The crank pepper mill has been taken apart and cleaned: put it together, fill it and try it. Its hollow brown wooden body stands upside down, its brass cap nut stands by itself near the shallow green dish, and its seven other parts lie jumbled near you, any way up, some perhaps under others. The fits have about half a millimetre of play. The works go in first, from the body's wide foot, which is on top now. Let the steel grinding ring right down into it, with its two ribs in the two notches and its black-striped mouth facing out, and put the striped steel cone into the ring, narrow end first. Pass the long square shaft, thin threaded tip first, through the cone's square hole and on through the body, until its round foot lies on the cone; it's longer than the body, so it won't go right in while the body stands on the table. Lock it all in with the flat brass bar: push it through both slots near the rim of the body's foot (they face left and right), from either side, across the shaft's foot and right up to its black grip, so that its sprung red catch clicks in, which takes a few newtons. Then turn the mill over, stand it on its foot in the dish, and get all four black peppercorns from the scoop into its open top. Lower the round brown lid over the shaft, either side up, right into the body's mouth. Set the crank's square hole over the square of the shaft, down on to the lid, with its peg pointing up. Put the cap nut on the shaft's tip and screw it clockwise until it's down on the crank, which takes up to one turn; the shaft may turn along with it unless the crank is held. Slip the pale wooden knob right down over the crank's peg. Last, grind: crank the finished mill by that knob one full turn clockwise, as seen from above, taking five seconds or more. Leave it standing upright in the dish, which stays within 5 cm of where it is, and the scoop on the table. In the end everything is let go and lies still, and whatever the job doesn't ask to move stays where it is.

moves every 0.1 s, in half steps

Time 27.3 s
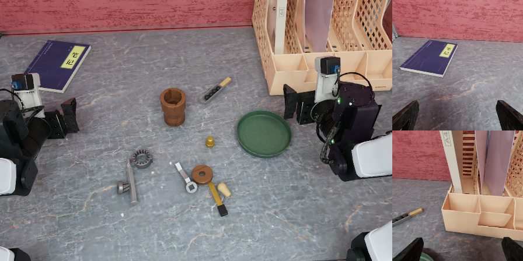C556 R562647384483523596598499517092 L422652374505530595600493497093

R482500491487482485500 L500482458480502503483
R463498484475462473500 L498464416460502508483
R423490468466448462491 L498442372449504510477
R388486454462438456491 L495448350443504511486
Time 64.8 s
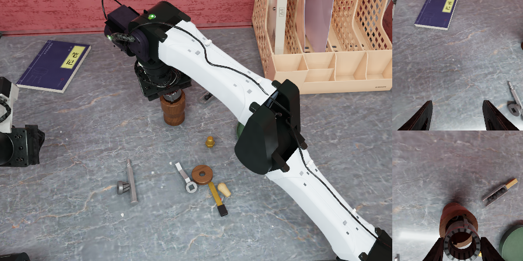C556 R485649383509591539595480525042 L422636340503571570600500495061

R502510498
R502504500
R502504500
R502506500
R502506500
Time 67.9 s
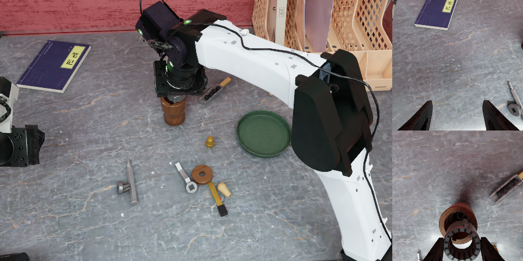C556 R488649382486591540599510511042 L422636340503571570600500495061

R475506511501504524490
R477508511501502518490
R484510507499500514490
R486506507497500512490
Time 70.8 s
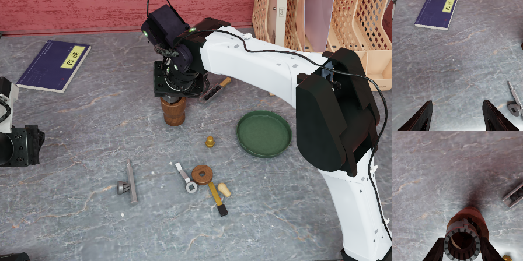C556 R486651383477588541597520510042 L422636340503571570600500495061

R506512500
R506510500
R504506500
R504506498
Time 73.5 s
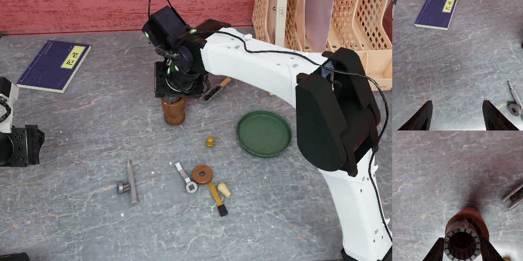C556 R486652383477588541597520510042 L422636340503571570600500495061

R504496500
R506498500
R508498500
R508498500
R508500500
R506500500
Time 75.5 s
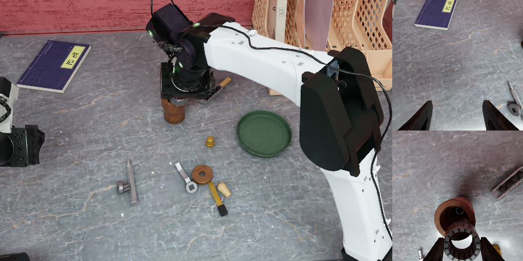C556 R490651381482592536598516509042 L422636340503571570600500495061

R465478520511500511490
R465478520513500511490
R463478520513500511490
R467478522511500511490
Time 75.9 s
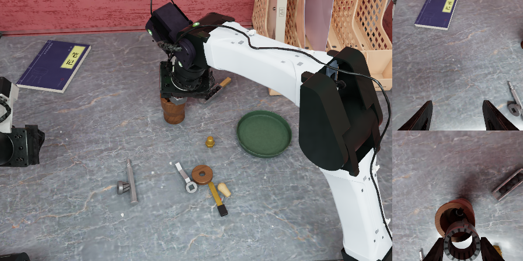C556 R489650382482591538598516509042 L422636340503571570600500495061

R471480519509500510490
R480488509508500506490
R488496501
R496500498
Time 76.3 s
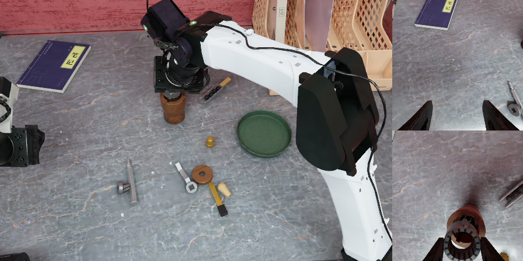C556 R486648384478588541598520510042 L422636340503571570600500495061

hold
R504502500
R504502498
R504502498
R504502498
R504502498
R504502498
R504502498
R504502498
R504502498
R504502498
R504502498
R504502498
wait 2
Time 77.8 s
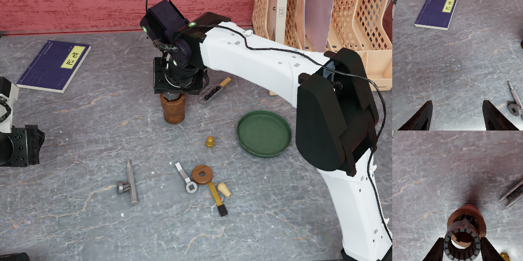C556 R486649383479589541598519509042 L422636340503571570600500495061

hold
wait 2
R498496502500512500490
R498496504500526500490
R498494508500536500490
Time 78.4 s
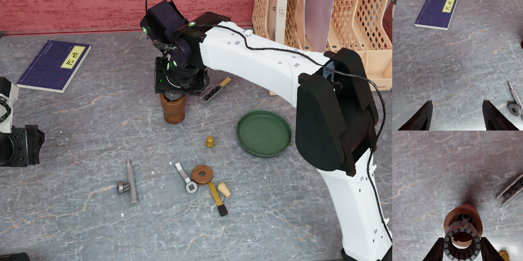C556 R487649384482589542598519503042 L422636340503571570600500495061

R490494509500542500490
R490498508500544500490
R494502506498546498490
R502510502498534496490
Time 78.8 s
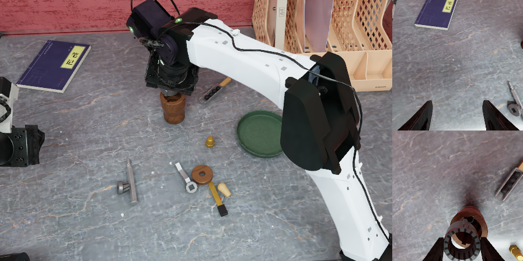C556 R485647385490589545597519484042 L422636340503571570600500495061

R504516500498522496490
R508518496498512496490
R504516498500506498490
R500516498
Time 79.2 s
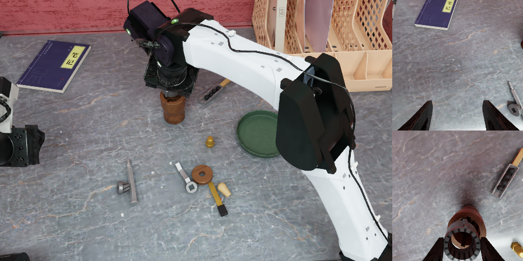C556 R486649384494589545596518477042 L422636340503571570600500495061

R498512500
R494500504
R494500504
R494500504
R494500504
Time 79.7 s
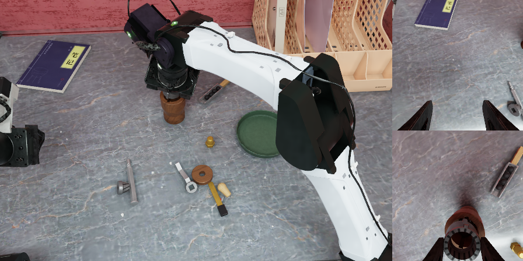C556 R487649384494589545596518477042 L422636340503571570600500495061

R496500502
hold
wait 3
R500506500
R500510498
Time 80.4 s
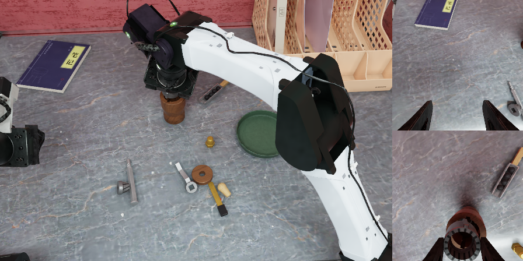C556 R486649385494589546596518477042 L422636340503571570600500495061

R502514498
R504516496
R506516494
R504510496
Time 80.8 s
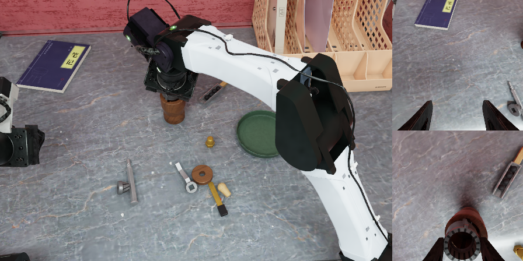C556 R486651385494589546596518477042 L422636340503571570600500495061

R504506496
R504502496
R504502496
R504500494
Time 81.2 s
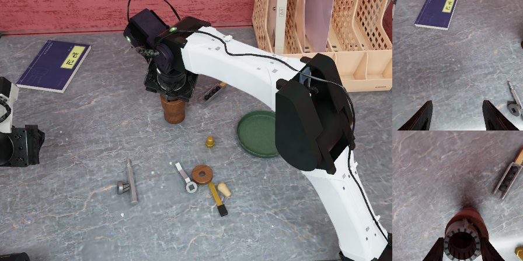C556 R486652385494588546596518477042 L422636340503571570600500495061

R504500494
R504500492
R504500492
R504500492
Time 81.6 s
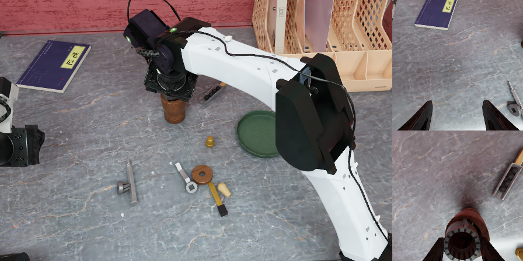C556 R486652385494588547596519477042 L422636340503571570600500495061

R504500492
R504500492
R504500494
R502500494
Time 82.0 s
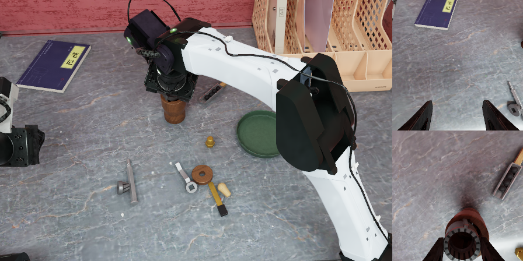C556 R486652385494588547596519477042 L422636340503571570600500495061

R502500496
R502500496
R502500496
hold
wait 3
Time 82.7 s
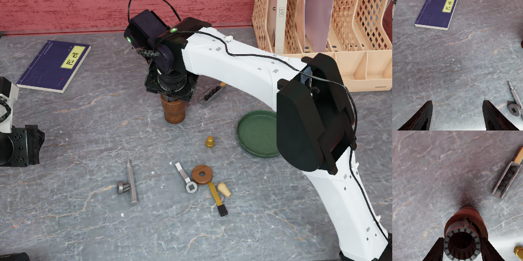C556 R486652384494589546596518477042 L422636340503571570600500495061

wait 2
R500488502
R498476504
R500474504504496504490
R500472508509490512490
R497472516515488519490
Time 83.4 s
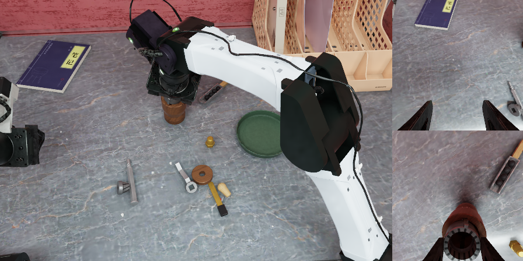C556 R488652382493590543596518479042 L422636340503571570600500495061

R495468520517484521490
R489476527517488519490
R480482531517492515490
R478482531515496513490
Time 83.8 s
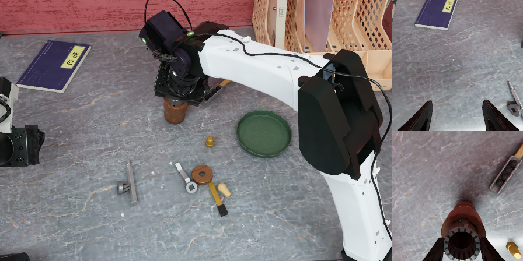C556 R489652381486589543596523484042 L422636340503571570600500495061

R481482529514498509490
R485482527514498507490
R487482527514500507490
R487482527514500507490
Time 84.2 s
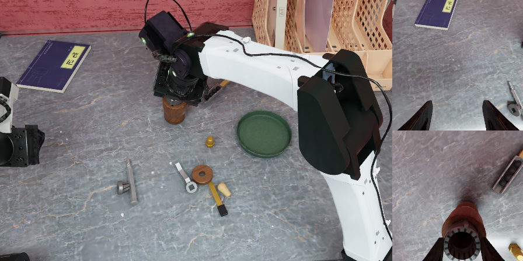C556 R488652381484589544596524485042 L422636340503571570600500495061

R487480525514500507490
R489482523512500505490
R493486520510500504490
R497488514508502502490
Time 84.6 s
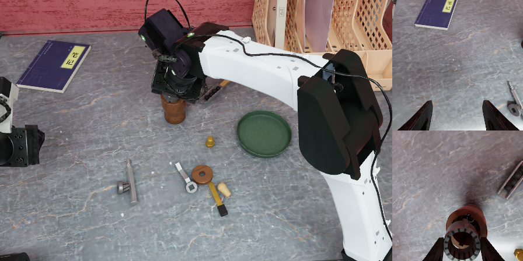C556 R487650383482587547595527486042 L422636340503571570600500495061

R499490512
R502494506
R502496502
hold
